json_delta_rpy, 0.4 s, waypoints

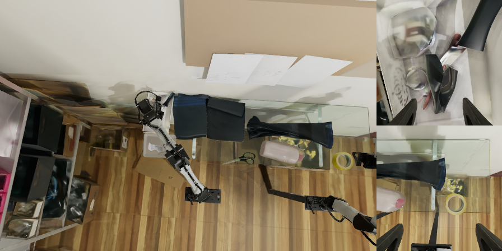R 268 -392 317, 47 2 -88, 2 -100 -1, 94. L 454 666 60, 32 2 -95, -20 -98 -9, 59. Camera 124 442 1499, 19 2 -98, 7 -100 0

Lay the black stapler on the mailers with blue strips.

{"left": {"position": {"x": 5.3, "y": -1.8, "z": -28.5}, "rotation": {"roll": 1.0, "pitch": -0.9, "yaw": -2.1}}}
